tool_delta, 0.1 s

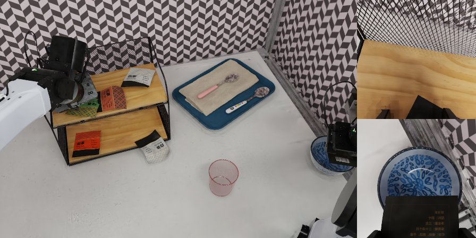R 399 630 440, 7 94 32, 98 0 -21, 70. L -258 562 566, -18 72 67, 90 -15 40, 49. Camera 745, 0 76 65, 100 0 0

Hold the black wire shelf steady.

R501500501500500500497 L492498505501496500499
